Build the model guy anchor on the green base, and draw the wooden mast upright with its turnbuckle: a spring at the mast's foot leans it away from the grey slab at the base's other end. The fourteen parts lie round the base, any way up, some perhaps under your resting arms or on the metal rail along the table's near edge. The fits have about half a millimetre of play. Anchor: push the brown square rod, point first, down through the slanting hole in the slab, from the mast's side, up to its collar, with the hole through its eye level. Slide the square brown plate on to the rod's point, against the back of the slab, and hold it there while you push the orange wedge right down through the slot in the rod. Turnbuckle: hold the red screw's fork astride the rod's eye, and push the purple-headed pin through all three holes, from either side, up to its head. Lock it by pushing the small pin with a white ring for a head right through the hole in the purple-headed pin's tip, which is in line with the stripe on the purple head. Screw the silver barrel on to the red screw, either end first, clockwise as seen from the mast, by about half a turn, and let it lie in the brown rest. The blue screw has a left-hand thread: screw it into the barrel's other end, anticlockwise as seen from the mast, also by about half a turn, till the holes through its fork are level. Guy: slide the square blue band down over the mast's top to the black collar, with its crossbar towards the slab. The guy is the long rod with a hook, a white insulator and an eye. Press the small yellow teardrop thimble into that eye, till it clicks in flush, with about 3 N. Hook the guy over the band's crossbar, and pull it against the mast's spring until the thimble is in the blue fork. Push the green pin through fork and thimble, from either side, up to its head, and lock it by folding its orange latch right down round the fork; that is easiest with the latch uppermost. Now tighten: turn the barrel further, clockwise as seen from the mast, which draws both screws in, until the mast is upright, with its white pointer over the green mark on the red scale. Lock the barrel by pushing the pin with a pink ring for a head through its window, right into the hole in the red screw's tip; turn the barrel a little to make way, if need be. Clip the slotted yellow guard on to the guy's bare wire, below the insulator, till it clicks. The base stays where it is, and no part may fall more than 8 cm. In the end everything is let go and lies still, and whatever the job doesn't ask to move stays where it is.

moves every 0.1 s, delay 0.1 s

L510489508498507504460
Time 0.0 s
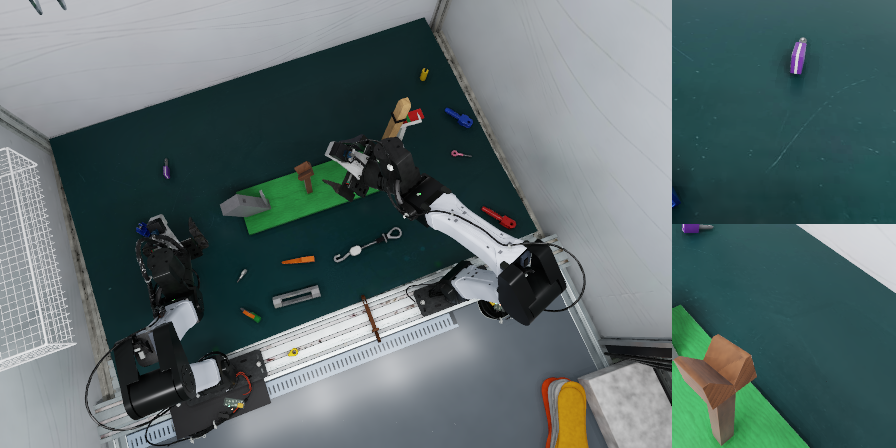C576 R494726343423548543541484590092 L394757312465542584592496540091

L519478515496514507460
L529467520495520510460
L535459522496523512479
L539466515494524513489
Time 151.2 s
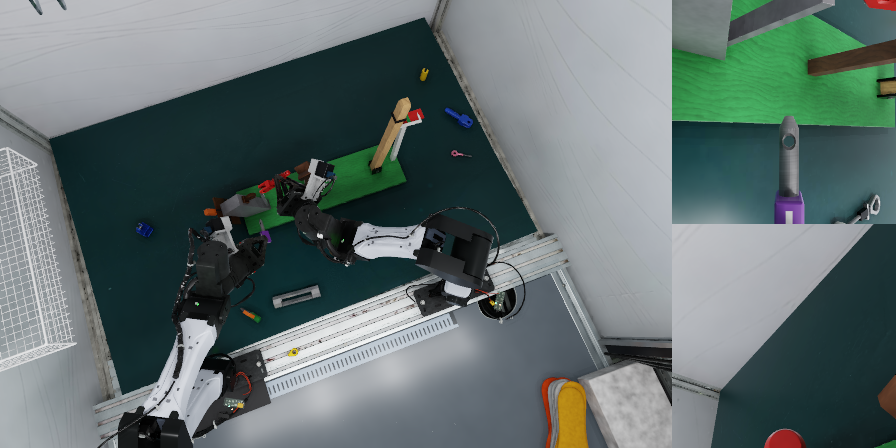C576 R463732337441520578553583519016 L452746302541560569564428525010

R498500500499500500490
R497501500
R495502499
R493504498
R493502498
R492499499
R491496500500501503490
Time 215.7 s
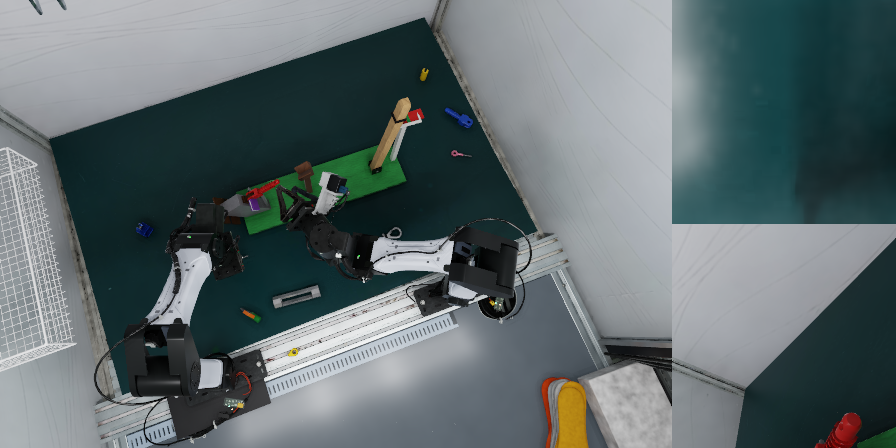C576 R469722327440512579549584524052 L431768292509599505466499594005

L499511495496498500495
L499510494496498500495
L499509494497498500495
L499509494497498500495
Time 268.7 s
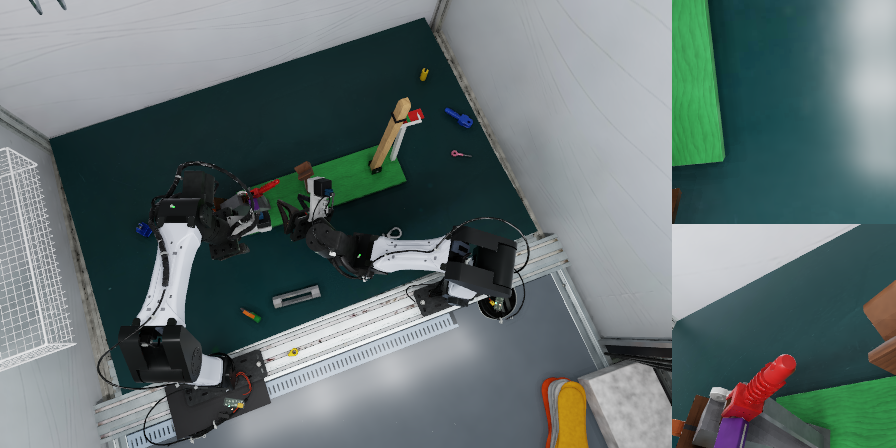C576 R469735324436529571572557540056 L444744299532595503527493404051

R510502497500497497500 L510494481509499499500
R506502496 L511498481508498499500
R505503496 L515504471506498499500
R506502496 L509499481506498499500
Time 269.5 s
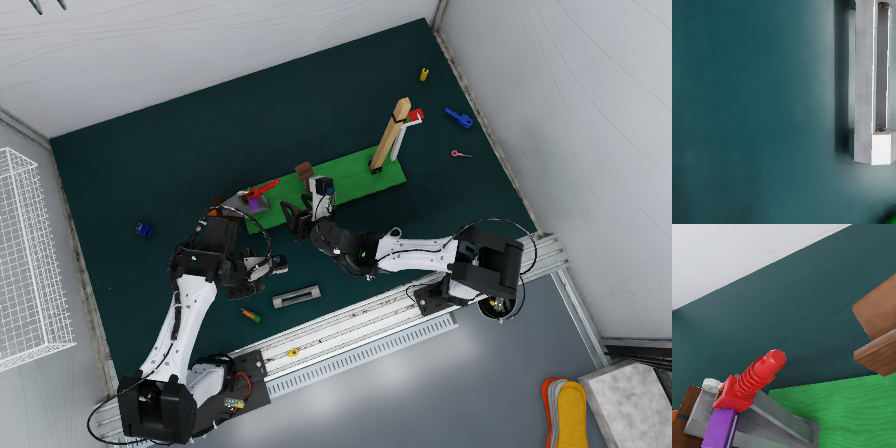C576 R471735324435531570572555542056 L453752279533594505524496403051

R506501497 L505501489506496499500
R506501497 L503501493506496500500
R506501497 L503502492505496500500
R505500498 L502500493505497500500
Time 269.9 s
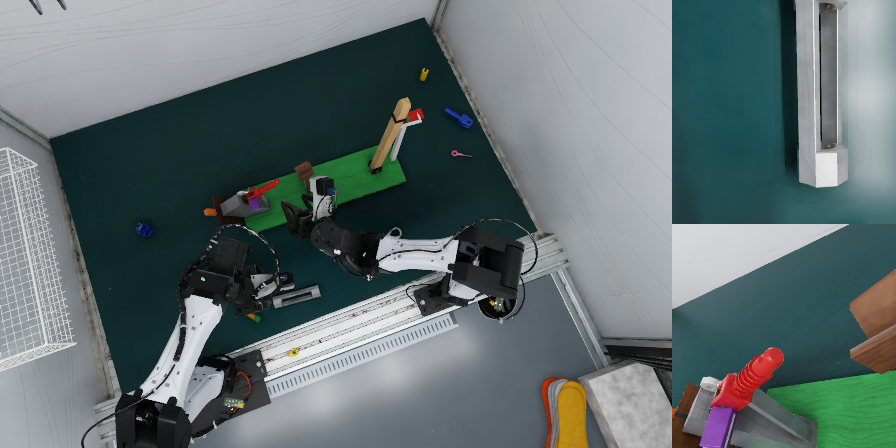C576 R471736324435531570572555542056 L456756271534594505524497403051

R504500498 L501498497506496500500
R504500498 L499496501506496500500
R504500498 L499496502505497500500
R504500498 L499496502505497500500
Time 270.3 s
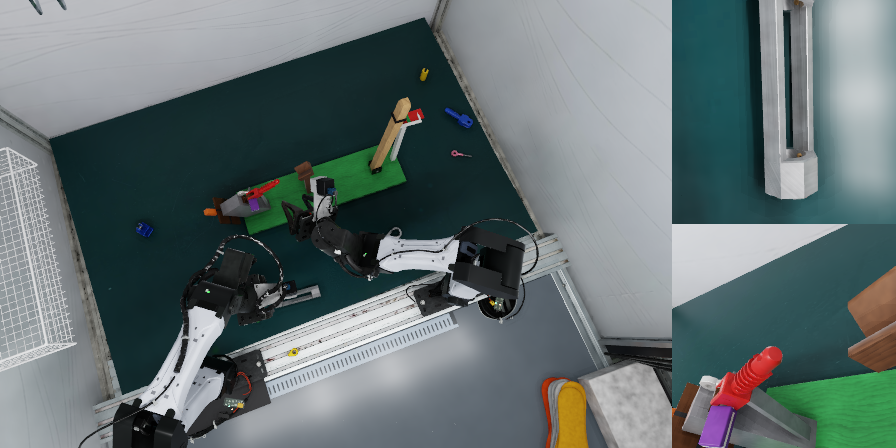C576 R471736324435532569572555542056 L457758268534594506525497403051

R504500498 L499497500504497500500
R503500498 L499497499505497500500
L499496501505497500500
L498494503505498500500
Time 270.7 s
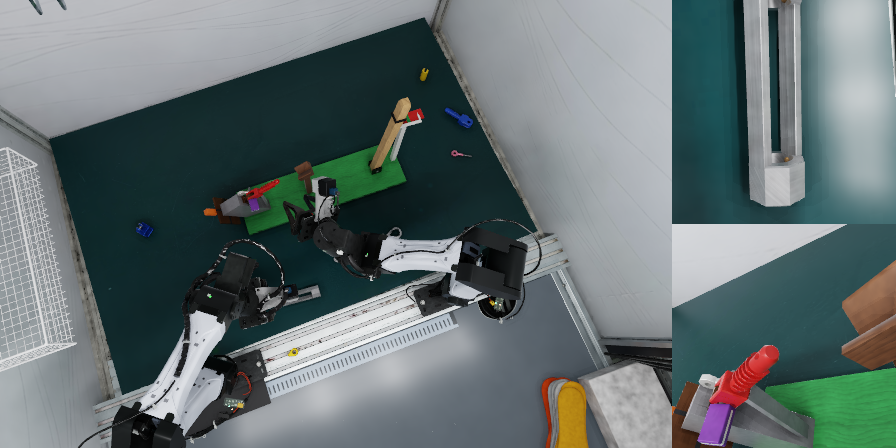C576 R472736324435531569572555543056 L458759266534594506526497403051

L498493506505498500500
L497492507505498500500
L497492506504498500500
L497492506504498500500
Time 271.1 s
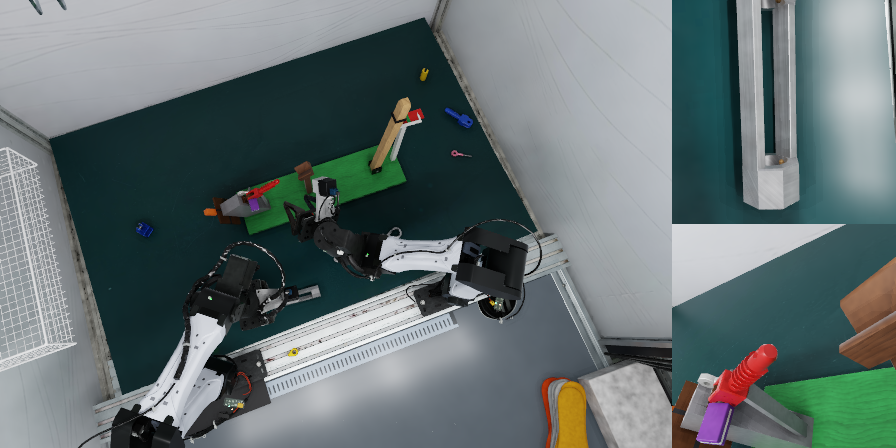C576 R472736324435532569572555542056 L458759265534594507526498403051

L497492506504498500500
L497492506504498500500
L497492506504498500500
L497492506504498500500
L498493505504498500500
L499494504503499500500
L499496503
L499497503
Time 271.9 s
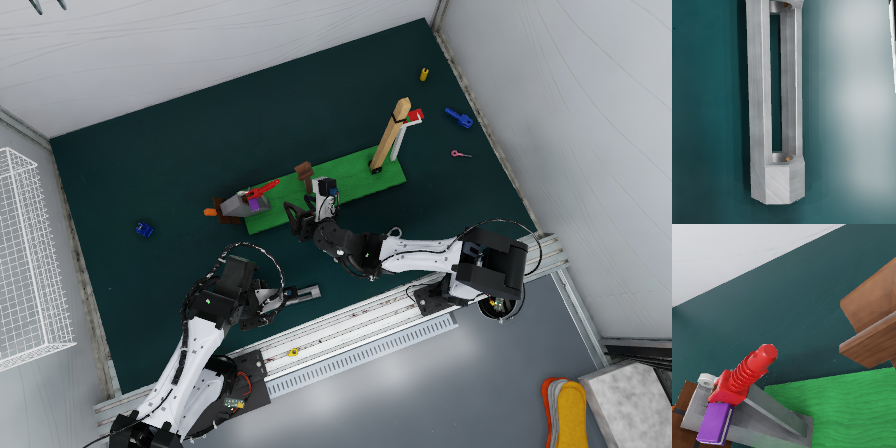C576 R472736324435532569572555542056 L458758266534594510526500403051

L499497503
L499497503
L499497503
L499497503
L499497503
L500497502
L500498502
hold
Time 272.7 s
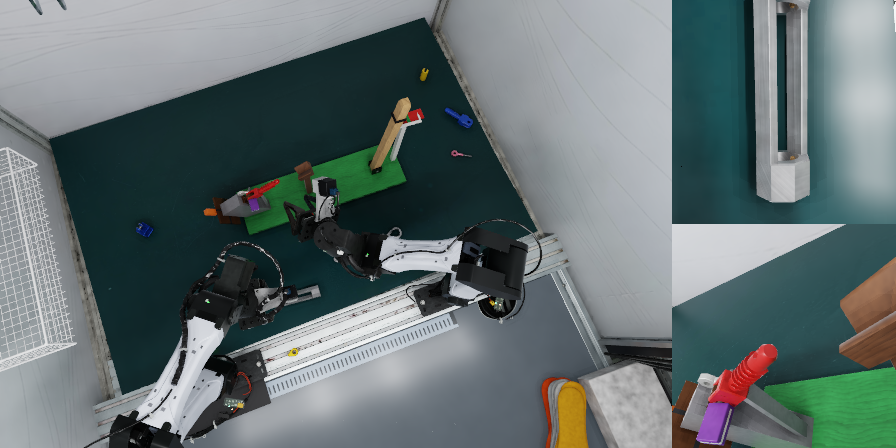C576 R472736324435532569572555542056 L458758266534594510527501404051

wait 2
L502509502500499500500
L504516503
L505517503
L505520501
L506520500
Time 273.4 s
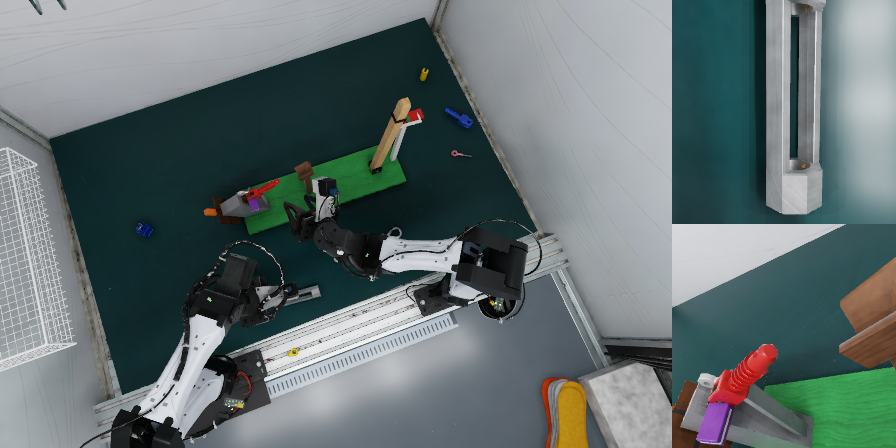C576 R472736324435532569572555542056 L458760268534593512528502404051

L505516499
L504516499
L504515499
L504517498
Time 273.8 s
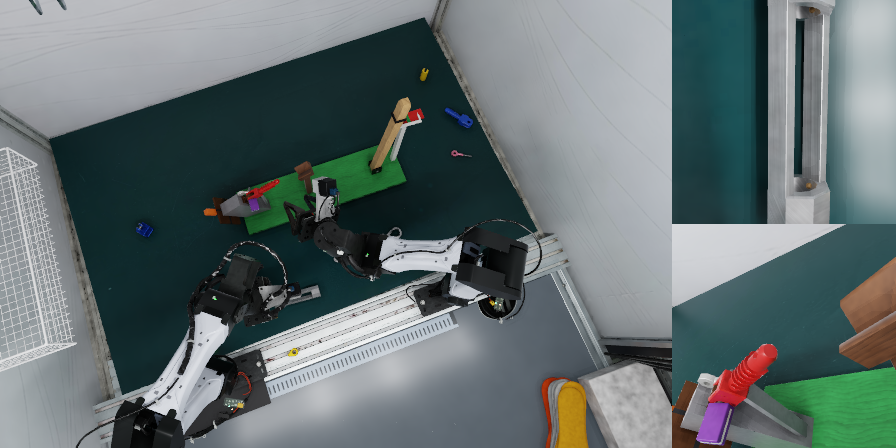C576 R472736324435532569572555542056 L459763268534593512528502404051

L504517497
L504516498
L504516498
L504515497
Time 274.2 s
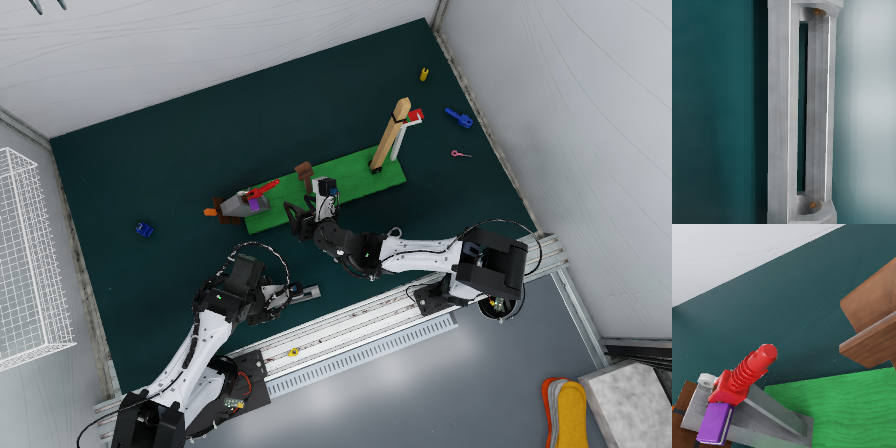C576 R472736324435532569572555542056 L460766269534593512528502404051

L503512496
L502509496
L501508496
L500508495
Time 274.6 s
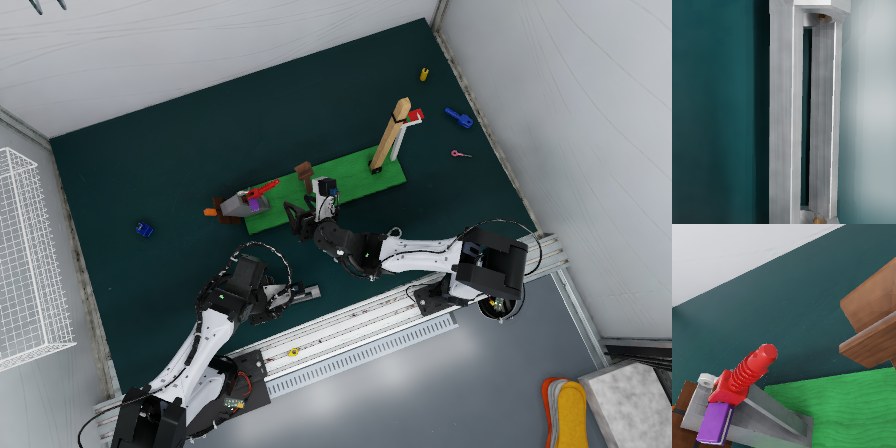C576 R472736324435532569572555542056 L461767269534593513528503404051

L500508495
L500508494
L500508494
L500508494
L500508494
L500508494
L500507495
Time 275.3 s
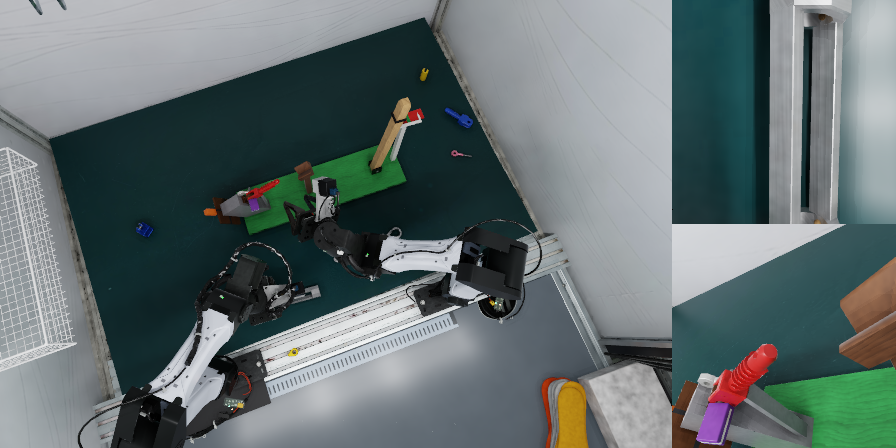C576 R472736324435532569572555542056 L461768269534593512528502404051

L500505497
L500502499
hold
hold
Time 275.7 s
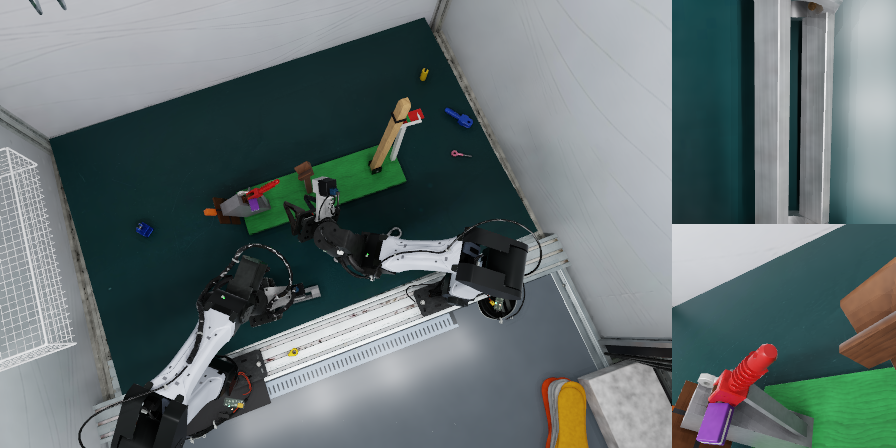C576 R472736324435532569572555542056 L461769268534593511528501404051

hold
L500501499500500500460
L500501500500500500460
L500500500500500500468
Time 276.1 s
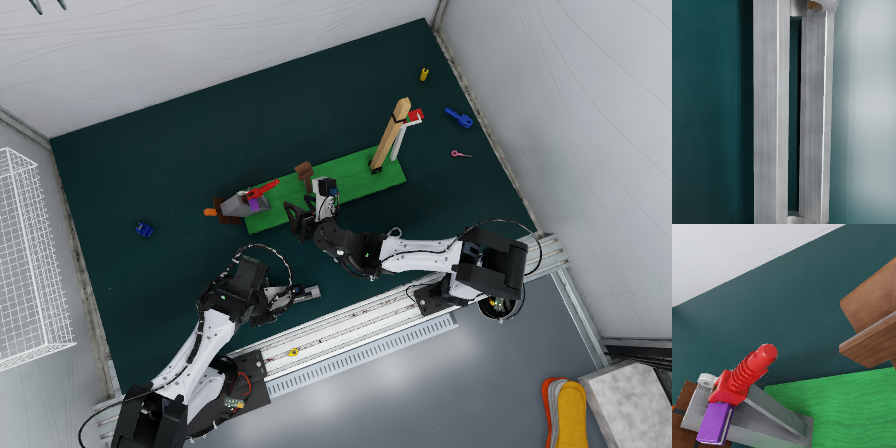C576 R472736324435532569572555542056 L461769268534593511528501404030

L500500500500500500473
L500500500500500500473
L500500500500500500473
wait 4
R509501489498498503500 L500491500
R518501477496496505500 L500482500
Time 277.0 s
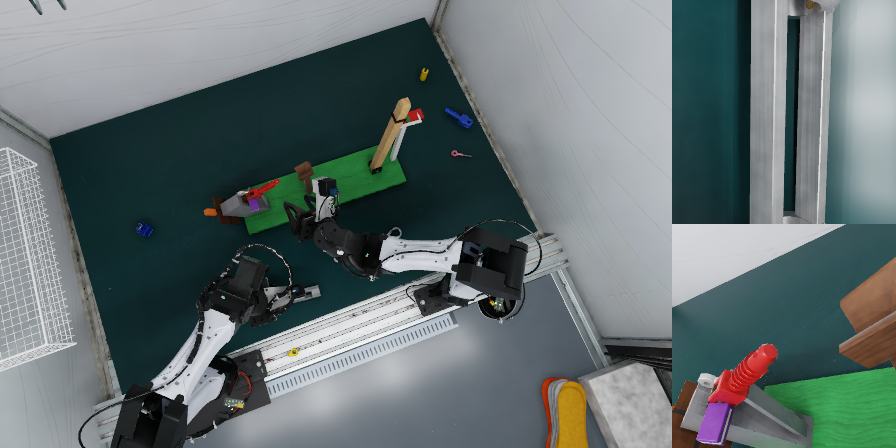C576 R473736324435532569572555542056 L461769268534593511528501404028

R526500469494495508500 L501473500
R523496467494494510500 L499470517506498500490
R521499471493494510500 L497472532511496499490
R517503477494495508500 L494479537513495499490
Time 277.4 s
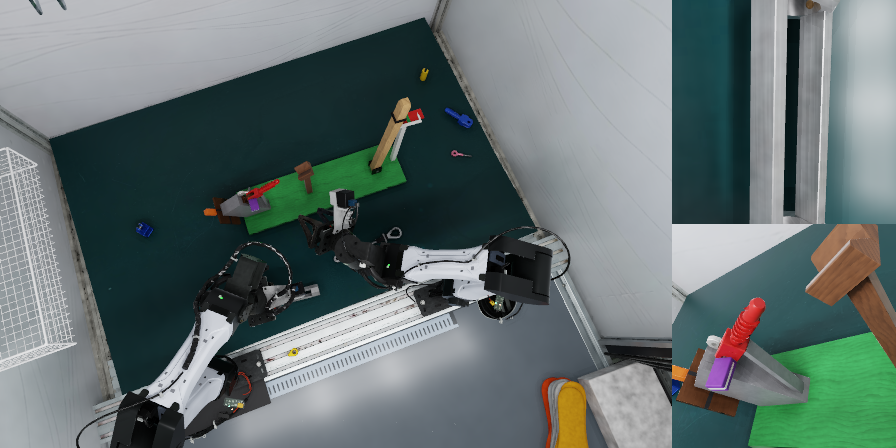C576 R482737315430531564567561543056 L461764269533594512529503404028

R512504482495496506500 L494478542515495499490
R507501486496497505500 L496475548518496498490
R505499488497498505500 L498472552520497498490
R502498492498498504500 L500468554521497497490
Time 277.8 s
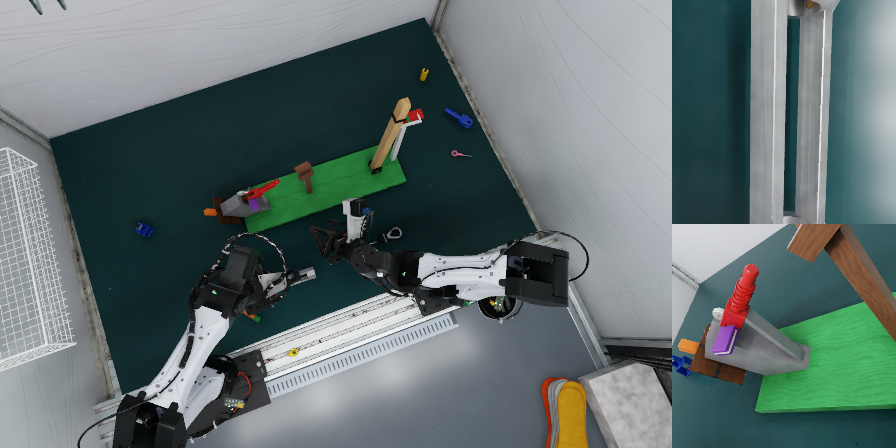C576 R487739310426531560562566542056 L458760278532592524535512407028

R500499495498499503500 L502465554522498496490
R499498498 L503462554522498496490
R498498498 L505459554523498495490
R498498499 L506457553523499495490
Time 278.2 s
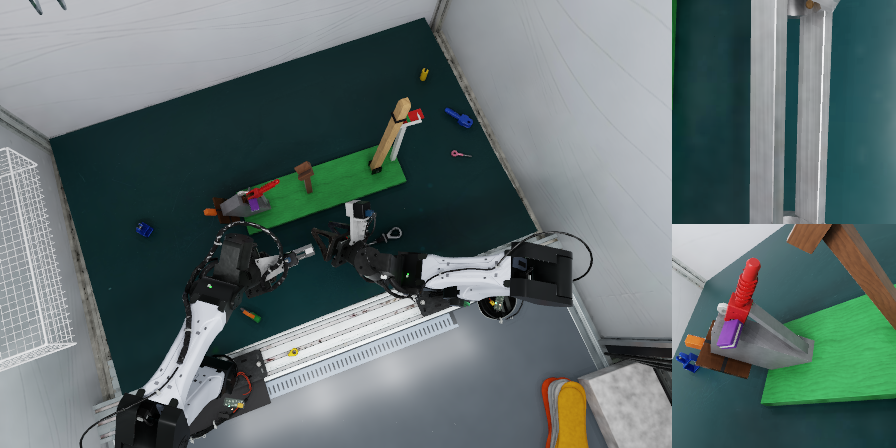C576 R487739308426531559561567542056 L458754290533586539538526411028

R498498499 L507456552523499495490
R498498498 L508455553523498495490
R498498499 L510453553524498494490
R498498499 L511452552524497494490
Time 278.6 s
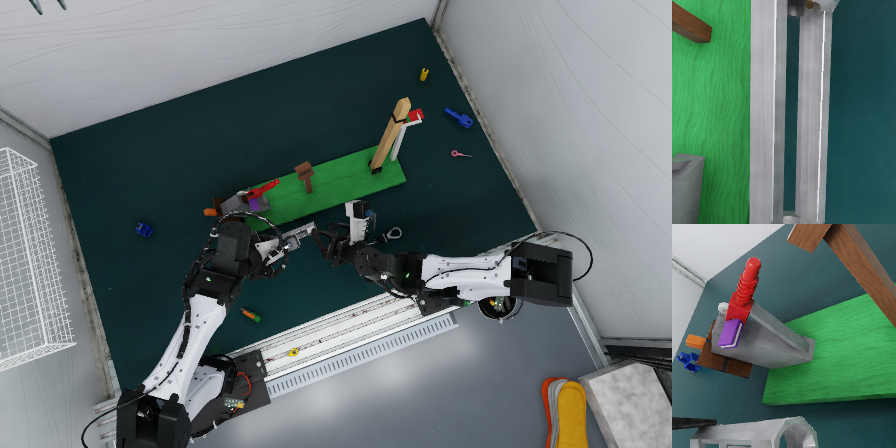C576 R487739308425531559561568542056 L460746302535577553541538417028

R498498499 L513451552524497493490
R498498499 L514450553525496493490
R498498499 L514451552524495492490
R498498499 L516452552525494492490
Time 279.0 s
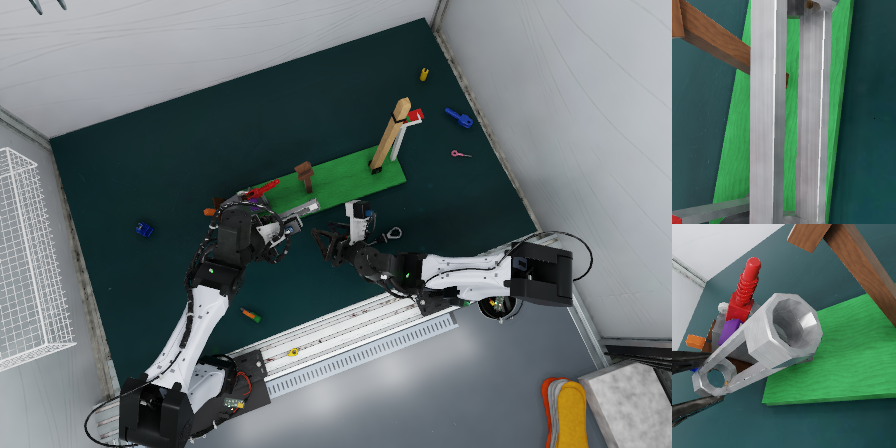C576 R487739308425531559561568541056 L463739313536567565545549425028

R499498499 L516453551525493491490
R499498499 L515454549525493491490
L510457539521494493490
L507461536519495493490
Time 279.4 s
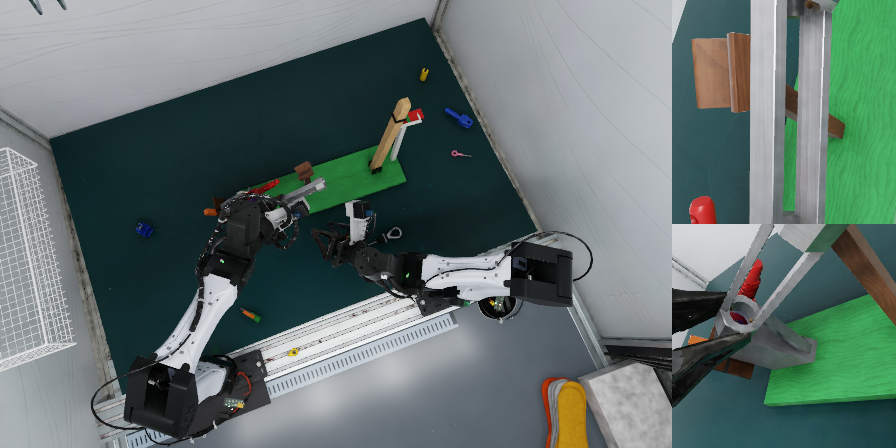C576 R487738308425530559560568541056 L467735323536556575550556434028

L505464534518495493490
L506468533517495494490
L505471528515496494490
L504471524513497495490
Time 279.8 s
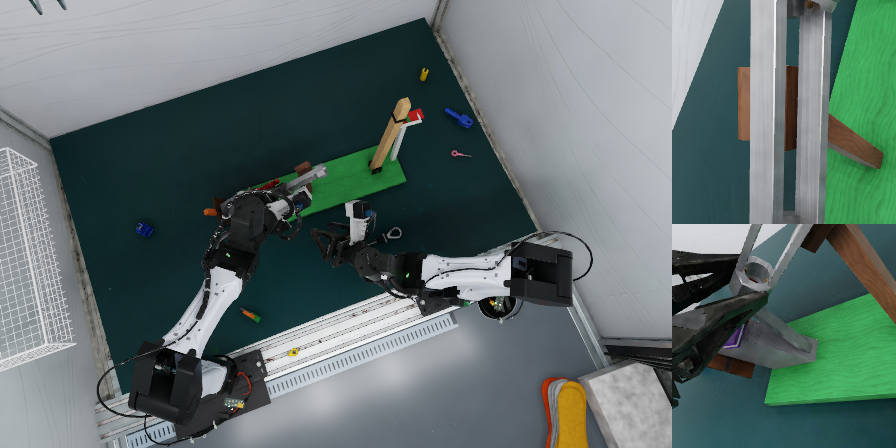C576 R487738308425530559560568542056 L468734329534549580554560441028

L502471522512498495490
L501473521511498496490
L500475522511498496490
L500476522511498496490
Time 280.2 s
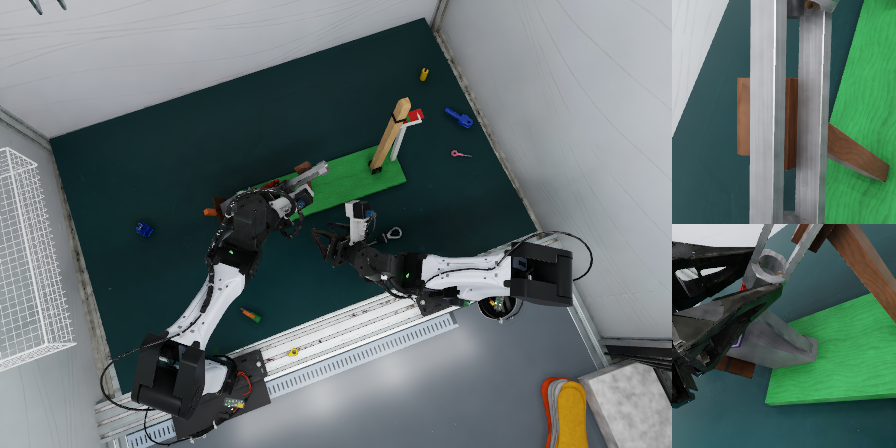C576 R487738308425530559560568542056 L469735331535548581555560441028

L498475522511498497490
L497473521511497497490
L495472520511497497490
L494471519511496497490
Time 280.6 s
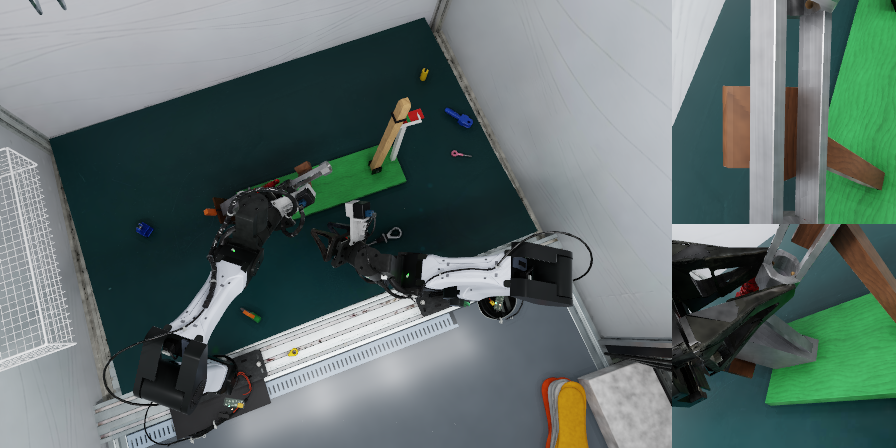C576 R487738308425530559560568542056 L470737332537547580554559440028

L495471519511496497490
L494471519511496497490
L494471519511496497490
L494471519511496497490
L494471519511496497490
L494471519511496497490
L494471519511496498490
L494471518511496498490
L494471518511496498490
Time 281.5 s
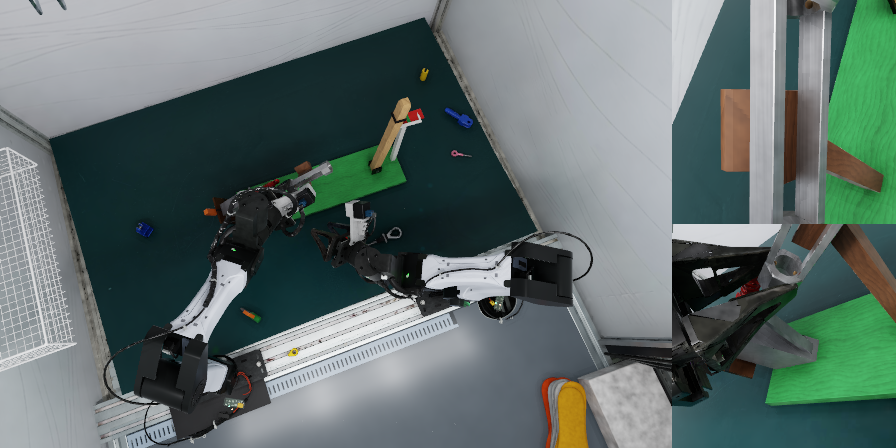C576 R487738308425530559560568542056 L470737332538547580554559440028

L494471518511495498490
L490456526517493497490
L486441533523491496490
L486441533523491496490
L486442532522491496490
L487448529520492496490
L488453526518492497490
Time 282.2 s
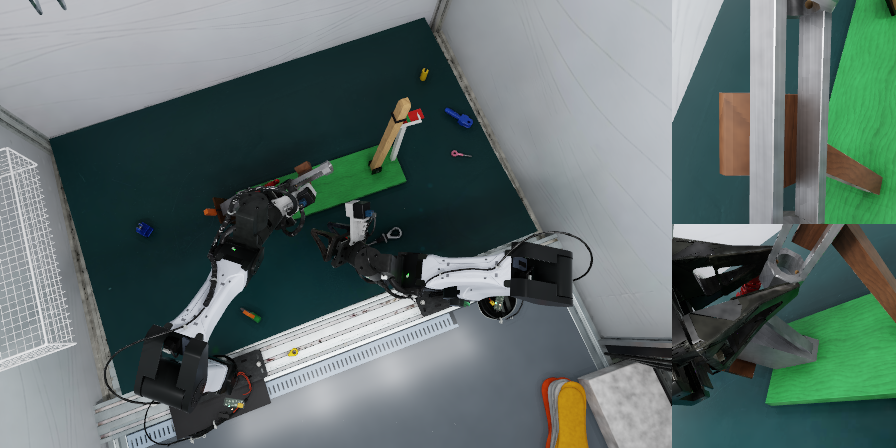C576 R487738308425530559560568542056 L471737332538547579554558439028

L489457524517493497490
L489460523516493497490
L490462522515493498490
L491465521514494498490
L491467519513494498490
L492470518512495498490
L492471517511495498490
L492471517512495498490
L492471517512495498490
L492471517512495498490
L492471517511495498490
L492471517511495498490
L492471517512495498490
L492471517512495498490
L492471517512495498490
L496477509507497499490
L499481502504498499490
L501485496502499500490
L502488493500500500490
L500480495504497499490
L498471497508494498490
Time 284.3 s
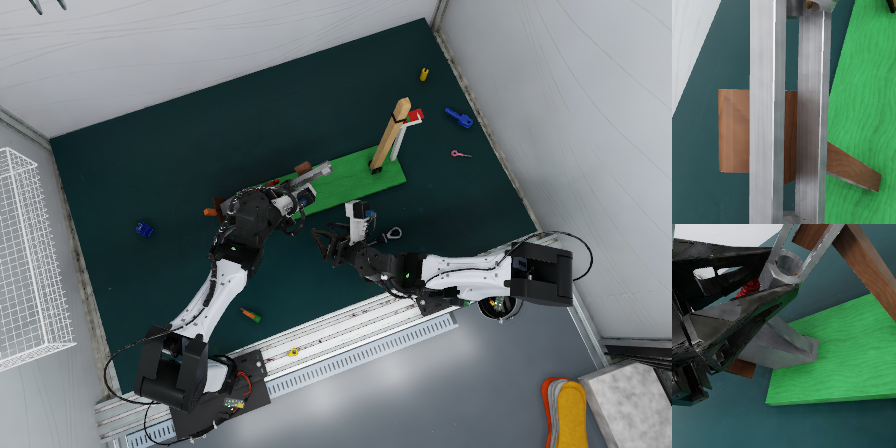C576 R487738308425530559560568542056 L470737332537548579554558439028

L498468499510494498490
L496468500511493497490
L497474500509495497490
L497479500508496498490
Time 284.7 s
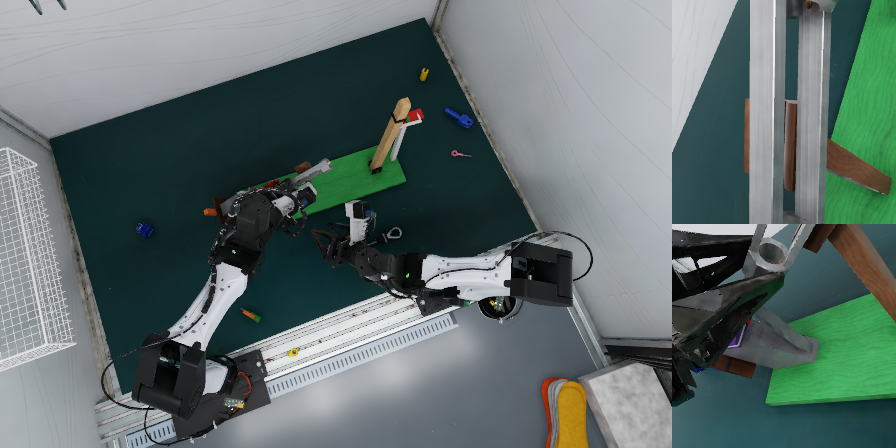C576 R487738308425530559560568542056 L471733331534546582556560443028

L497480500507497498490
L497480500507497498490
L497480500507497498490
L497480500507497498490
L497480500507497498490
L497480500507497498490
L497480500507497498490
L498482501507498498490
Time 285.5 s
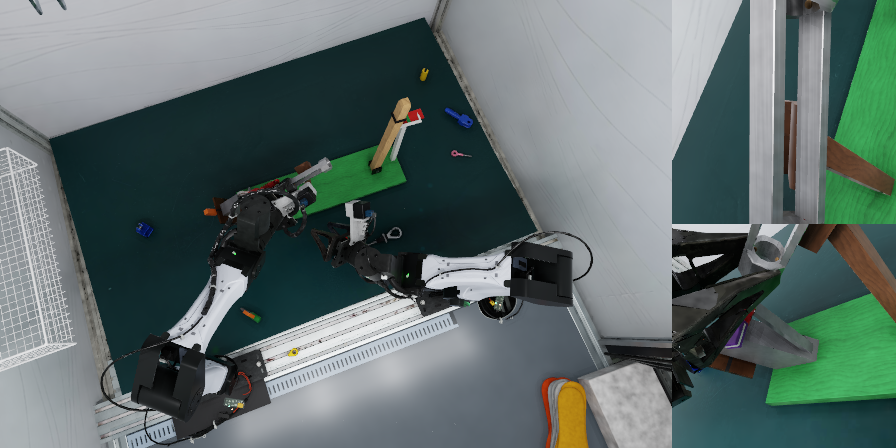C576 R487738308425530559560568542056 L470732332533544584557561445028

L501490499504500498490
L503503497
L504512495496503501490
L504513495496503501490
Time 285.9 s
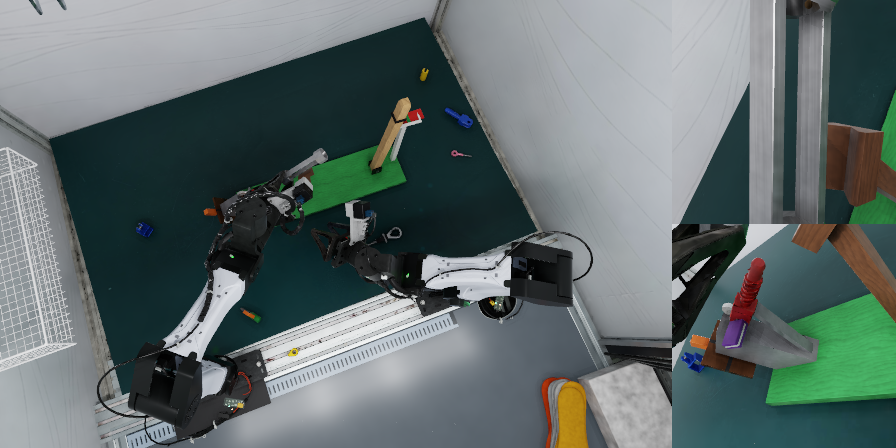C576 R487738308425530559560568542056 L469725333530536588561564453028

L504513495496504501490
L505513495496504501490
L505513494495504501490
L505513495495504501490
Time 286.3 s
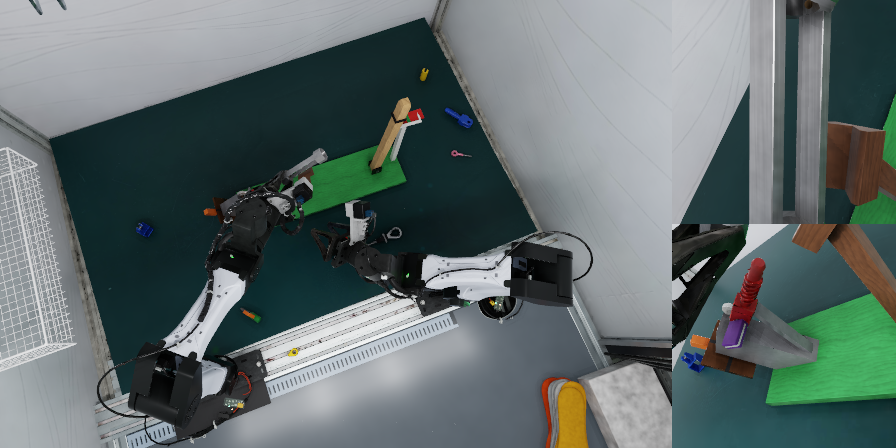C576 R487738308425530559560568542056 L469725333530536589561564454028

L505513495495504501490
L505513495495504501490
L504513495495504501490
L504513495495504501490
L504513495495504501490
L504513495495503501490
L504513495495503501490
L504513495495503501490
L504513495495503501490
L504513495495503501490
L504513495496503501490
L503511496496503501490
L503509497497502501490
L502506498
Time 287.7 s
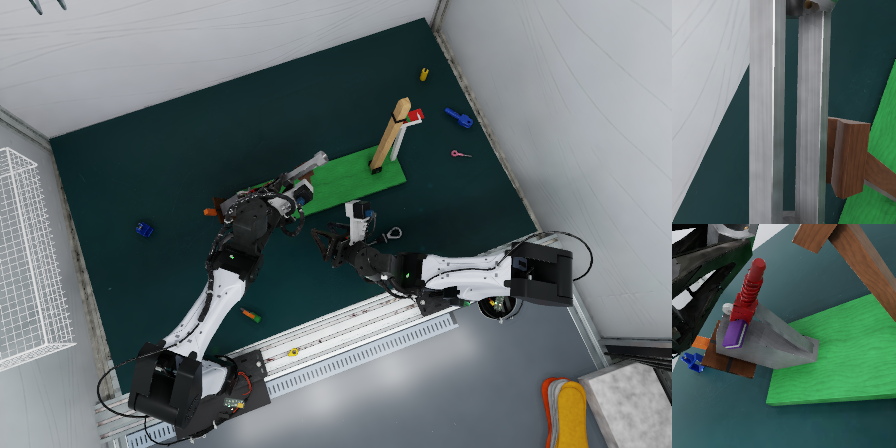C576 R487738308425530559560568542056 L469727332531538587560563451028

L502505499
L502505499
L502504499
L499506503
L497508507
L497508507
L496509510
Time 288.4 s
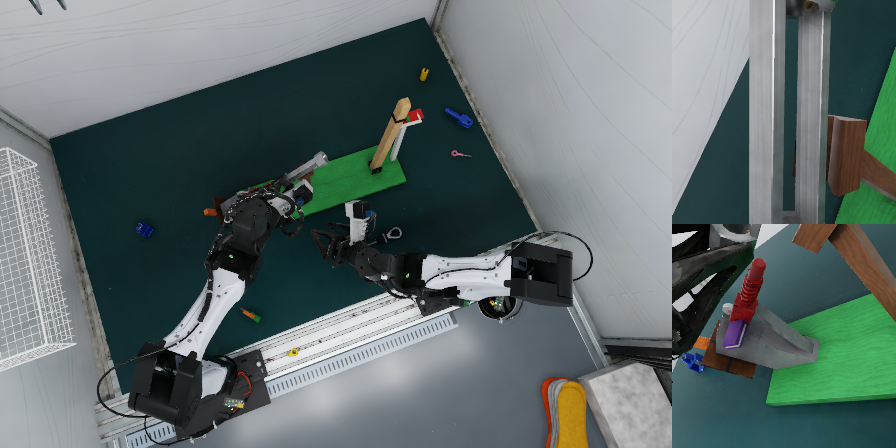C576 R487738308425530559560568542056 L469727332531539587560562450028

L497508511
L497506512500502501490
L499502511
L500500511502502501490
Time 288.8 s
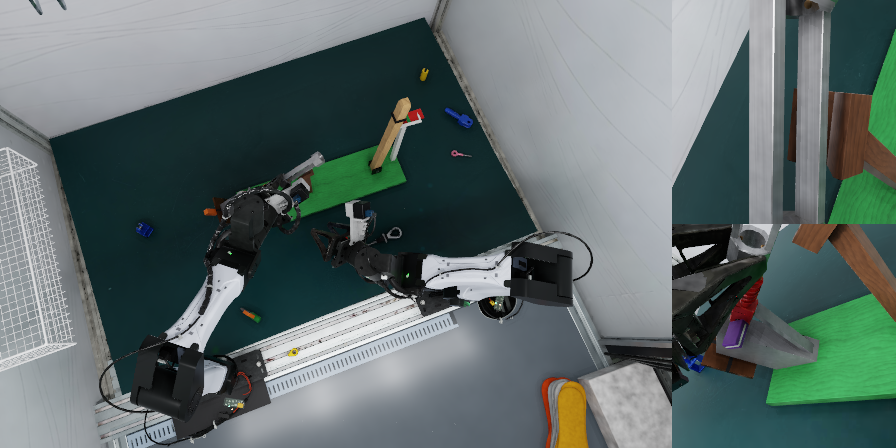C576 R487738308425530559560568542056 L467731333531542585560561448028

L502499512503503500490
L501499513503502500490
L501497512504502500490
L502494510504502501490
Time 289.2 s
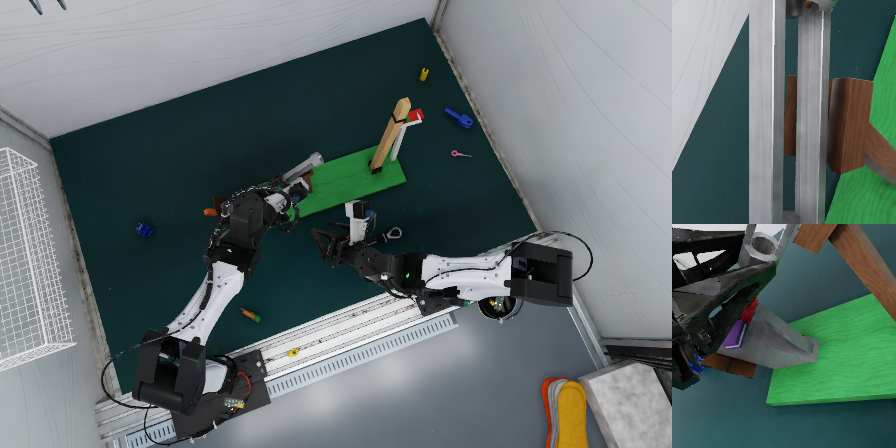C576 R487738308425530559560568542056 L466734334531543585560560447028

L503492509504502501490
L502493509504501501490
L502493509504501500490
L502493509504501500490
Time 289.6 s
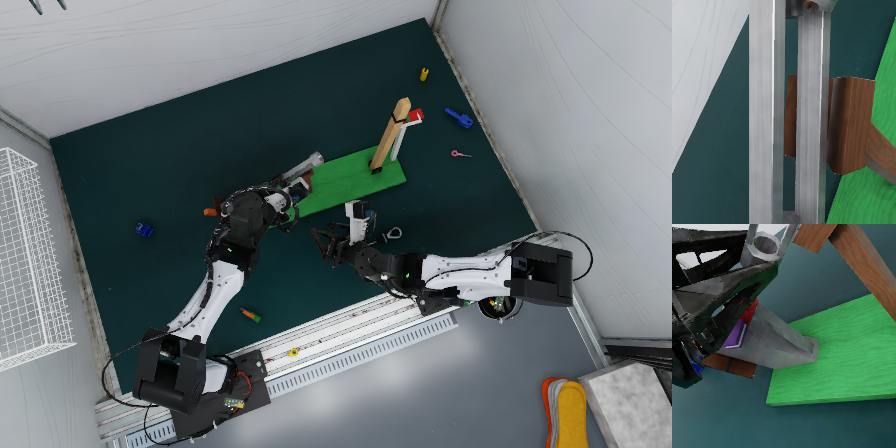C576 R487738308425530559560568542056 L466733335532542585560560447028

L502493508503501500490
L502495508503501501490
L502495508503501501490
L502495508503501501490
L502495508503501501490
L502495508503501501490
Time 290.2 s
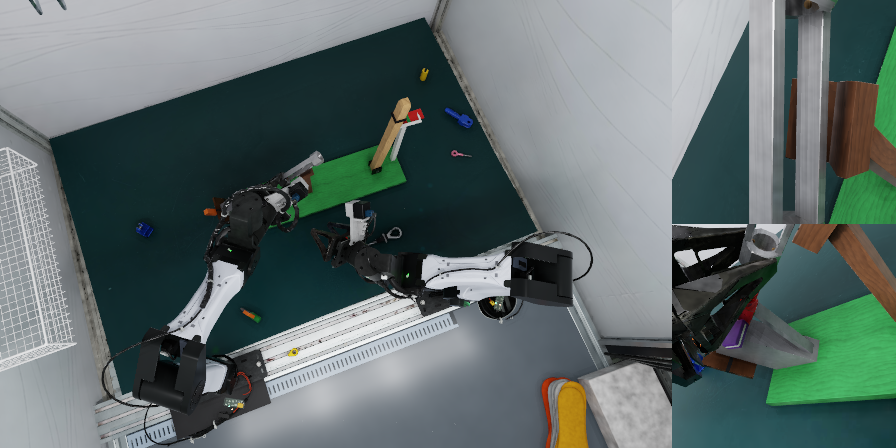C576 R487738308425530559560568542056 L466733335532542585560561448028

L502495507
L501495505
L500496502
L500498501
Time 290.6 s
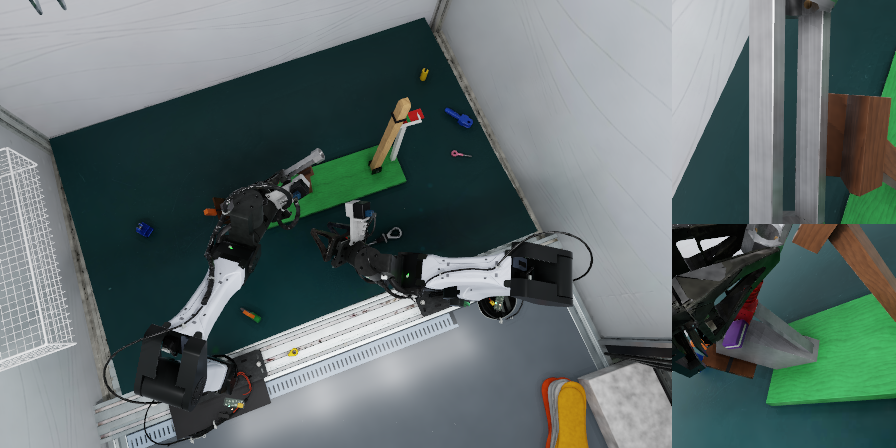C576 R487738308425530559560568542056 L467732337532540586559562449028

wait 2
L500502499
L500504499499501499490
L498506498
L495508497
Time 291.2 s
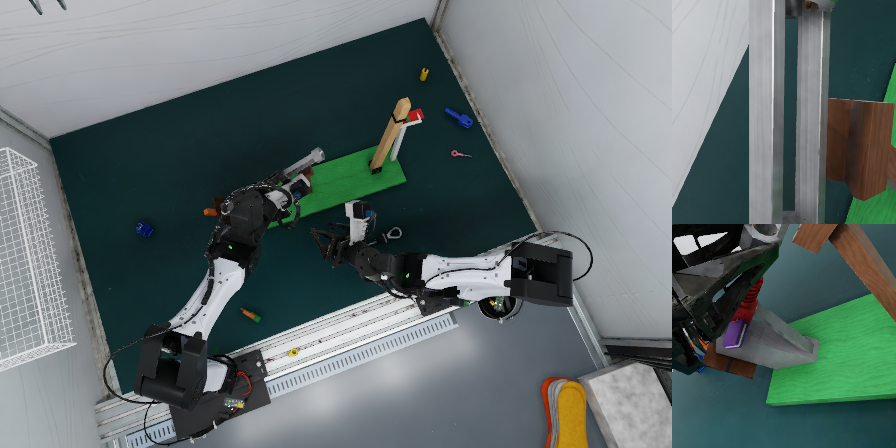C576 R487738308425530559560568542056 L467732337533539586559563449028

L495508497
L497509496
L499510495
L500510494
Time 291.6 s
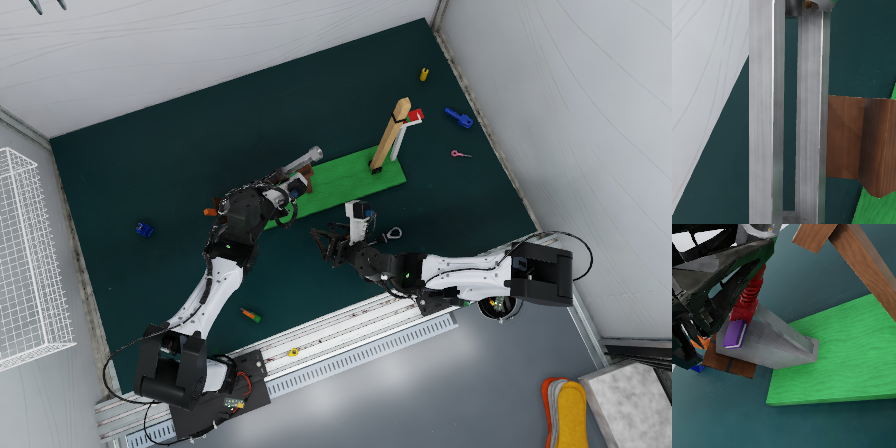C576 R487738308425530559560568542056 L466731337533538586559563450028

L499511495
L499510495
L499509495
L499509495
L499509496
L499508496
L499508496
L499508496
L499508496
L499508496
L499508496
L499507496
